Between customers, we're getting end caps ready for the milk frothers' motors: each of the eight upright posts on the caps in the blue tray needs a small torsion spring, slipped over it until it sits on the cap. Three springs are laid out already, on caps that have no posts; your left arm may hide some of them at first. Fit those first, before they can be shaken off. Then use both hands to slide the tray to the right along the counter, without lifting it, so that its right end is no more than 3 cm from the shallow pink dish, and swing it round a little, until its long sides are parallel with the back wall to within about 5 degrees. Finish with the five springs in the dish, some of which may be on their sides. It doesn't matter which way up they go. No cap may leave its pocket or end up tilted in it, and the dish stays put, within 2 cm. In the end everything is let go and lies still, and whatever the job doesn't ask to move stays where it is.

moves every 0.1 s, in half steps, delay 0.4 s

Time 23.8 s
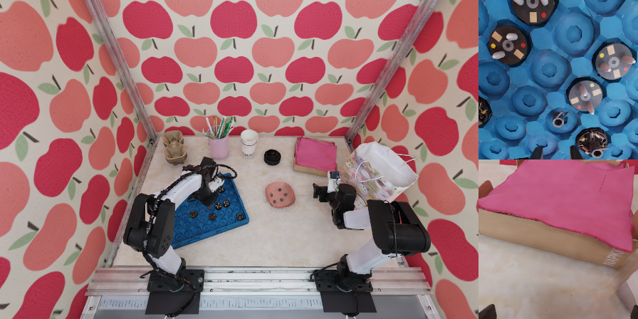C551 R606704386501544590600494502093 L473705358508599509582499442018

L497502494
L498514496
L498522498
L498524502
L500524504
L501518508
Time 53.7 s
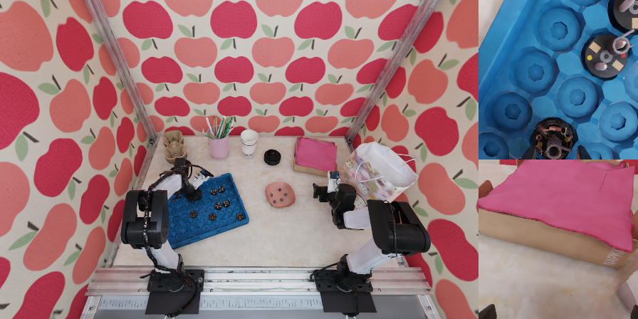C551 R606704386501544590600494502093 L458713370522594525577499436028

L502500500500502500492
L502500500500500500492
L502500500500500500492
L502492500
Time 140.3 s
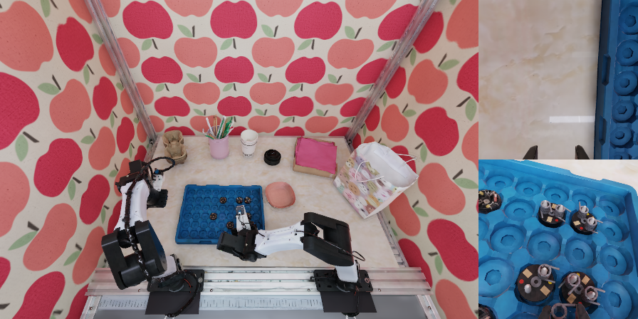C551 R510711343499552585598485510016 L426692350500597523600500499026

R476462505519508522500
R476470501517506520500
R478474499514506518500
R478470499514506518500
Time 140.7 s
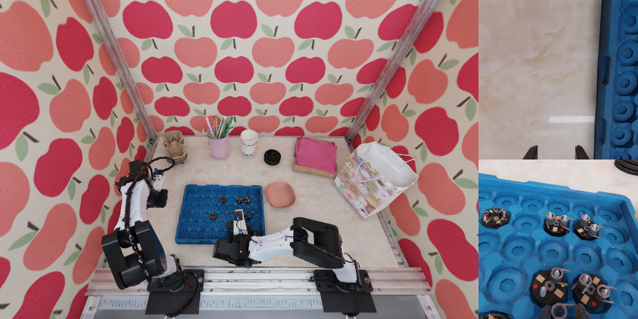C551 R509710343500544590599489505016 L426692350500597523600500499026

R478466501514506516500
R478466501512504517500
R478466501512504515500
R478466501512504515500
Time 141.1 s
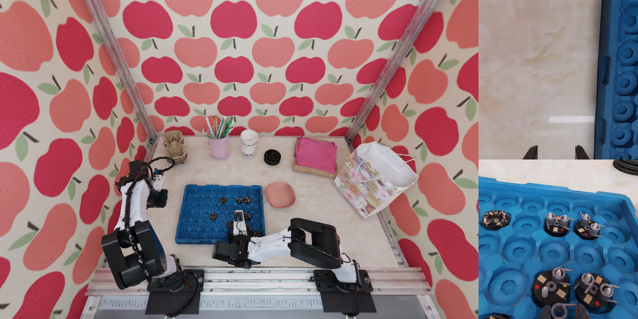C551 R508711343501542591600491504016 L426692350500597523600500499026

R478466501512504515500
R482470500512502513500
R490476501509502509500
R496484502505502505500
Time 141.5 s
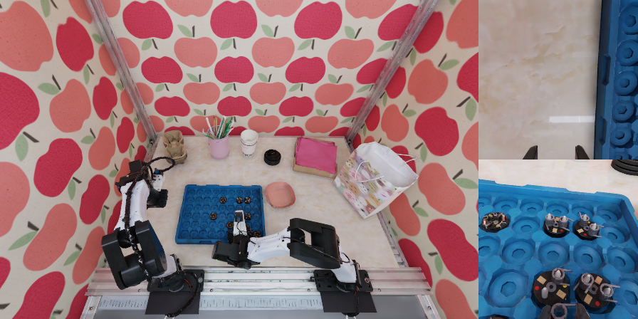C551 R508711343501541591600492503016 L426692350500597523600500499026

R498490502
R498492502
R498494502
hold
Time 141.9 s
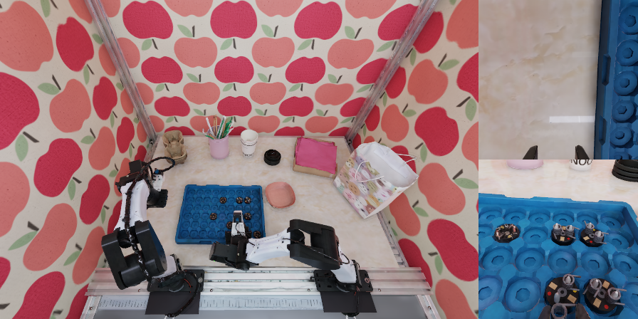C551 R506708342500537593600496502016 L426692350500597523600500499026

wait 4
R499496508
R500496514
R500494518
R500494520
R502496520
R502498518
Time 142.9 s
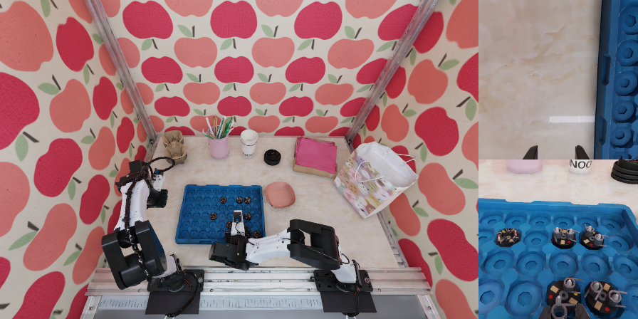C551 R505707343500536593600498501016 L426692350500597523600500499026

R501500512
R503502508
R504504503
R506506501
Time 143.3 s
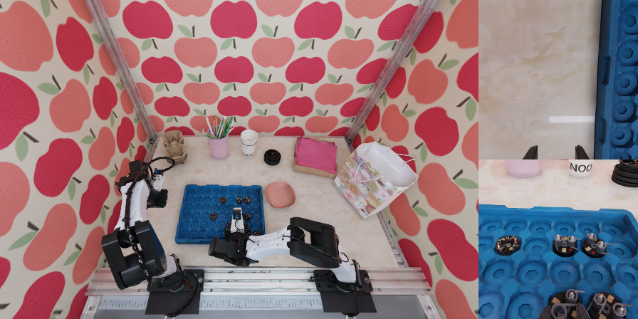C551 R505707346500536593600498501016 L426692350500597523600500499026

R506508501
R508508501
R506508499
hold
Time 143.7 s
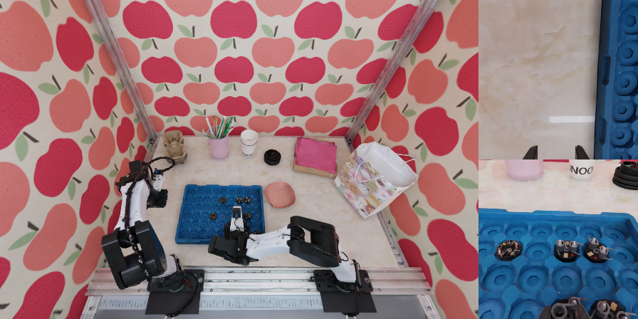C551 R504706347500535594600498501016 L426692350500597523600500499026

hold
hold
hold
hold
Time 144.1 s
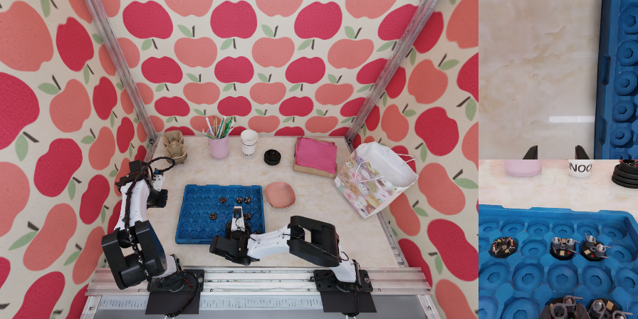C551 R506707347500536593600497501016 L426692350500597523600500499026

hold
hold
hold
hold
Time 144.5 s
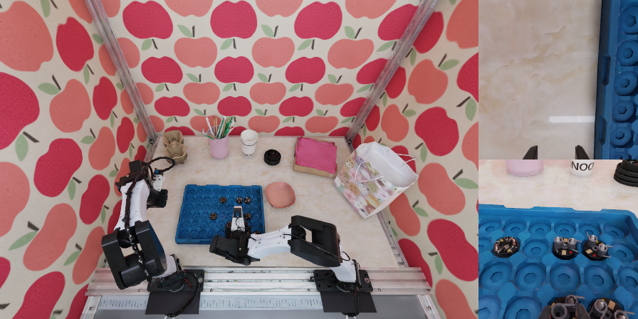C551 R505707347499537593600498502016 L426692350500597523600500499026

R502504500
R502506500
R500508500
R500508500
R500508500
R500510500
R500512500
R500512500
R500514500
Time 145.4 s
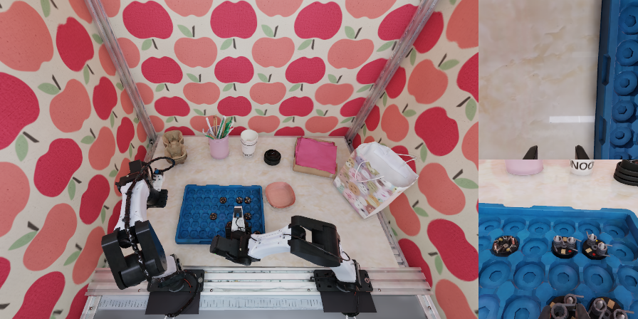C551 R505707347499537593600498502016 L426692350500597523600500499026

R500518500
R502518500
R502518500
R502518500
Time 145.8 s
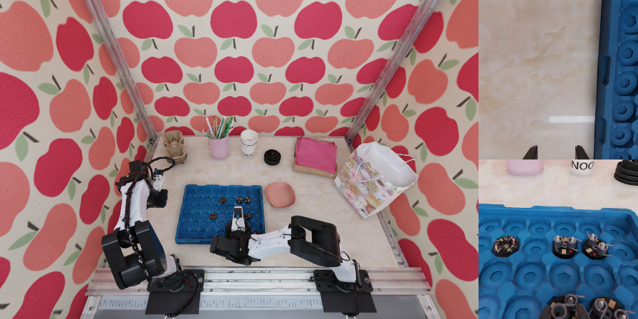C551 R505707347499537593600499502016 L426692350500597523600500499026

R502516500
R502516500
R502516500
R502516500
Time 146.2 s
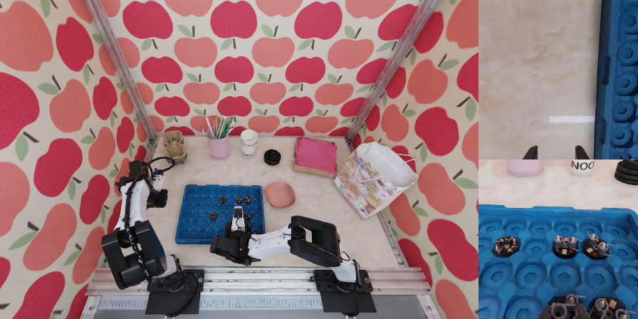C551 R505708347498537593600500502016 L426692350500597523600500499026

R502516500
R502512500
R500504500
hold
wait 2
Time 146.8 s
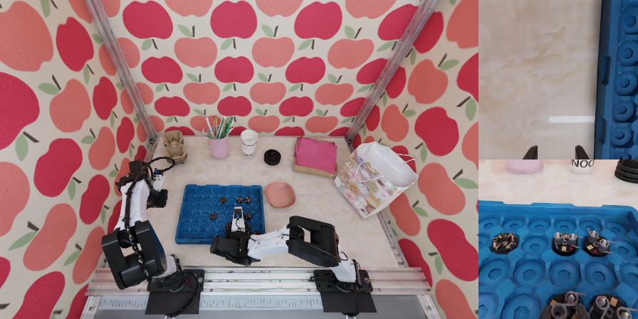C551 R505709347499537593600498502016 L426692350500597523600500499026

R500504502
R500508502
R500512502
R502514502
R502512502
R502508502
R504506502500500498514
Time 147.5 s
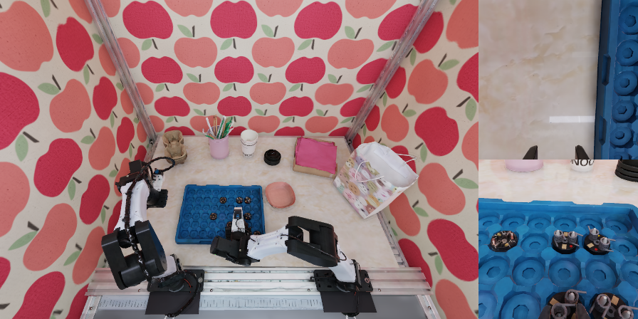C551 R505710347499537593600499502016 L426692350500597523600500499026

R504504502500500498510
R504504502500500498505
R504504502
hold
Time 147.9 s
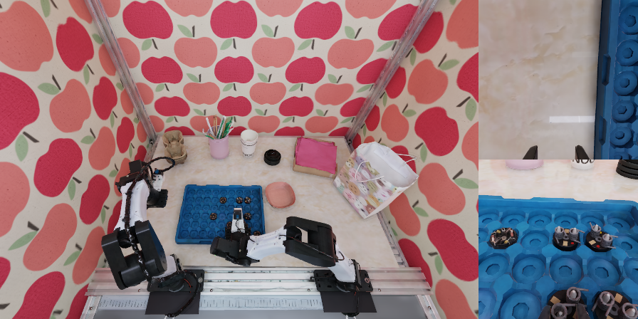C551 R505711347499537593600499502018 L426692350500597523600500499026

hold
hold
R500492500
R500482500
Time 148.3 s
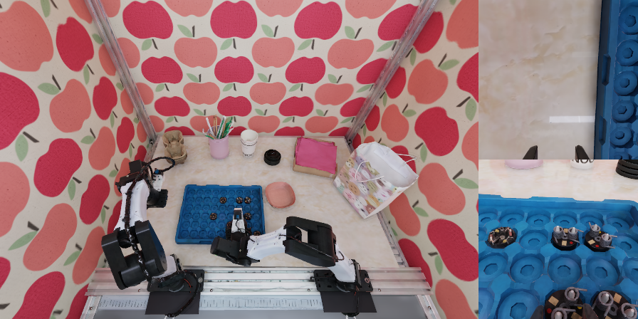C551 R506712347499537593600498502026 L426692350500597523600500499026

R500460500
R500438500
R502432498486496500500
R500428498472492501500
R500422498460490503500
R503424496454488502500
R507432491449486498500
